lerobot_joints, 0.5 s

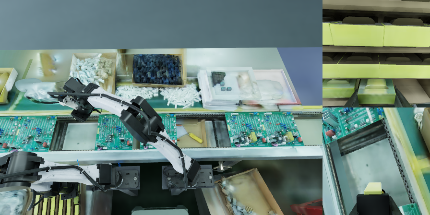R joints 56 135 116 -46 -17 -9, 266 333 85, -2 52 -86, 93 -30 -20, 29. L joints 94 131 36 5 2 -5, -14 392 -164, 3 0 -100, 98 17 3, 43. Camera -118 -26 872, 48 -2 -88, -2 -100 1
{"right_j1.pos": 56.0, "right_j2.pos": 134.6, "right_j3.pos": 115.6, "right_j4.pos": -45.5, "right_j5.pos": -17.1, "right_j6.pos": -8.9, "right_grip.pos": 32, "left_j1.pos": 94.1, "left_j2.pos": 131.4, "left_j3.pos": 36.2, "left_j4.pos": 5.0, "left_j5.pos": 2.2, "left_j6.pos": -5.3, "left_grip.pos": 47}

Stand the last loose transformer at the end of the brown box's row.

{"right_j1.pos": 34.3, "right_j2.pos": 114.5, "right_j3.pos": 90.5, "right_j4.pos": -35.9, "right_j5.pos": -40.6, "right_j6.pos": 30.2, "right_grip.pos": 0, "left_j1.pos": 93.5, "left_j2.pos": 134.2, "left_j3.pos": 36.7, "left_j4.pos": 6.9, "left_j5.pos": 0.7, "left_j6.pos": -5.5, "left_grip.pos": 60}
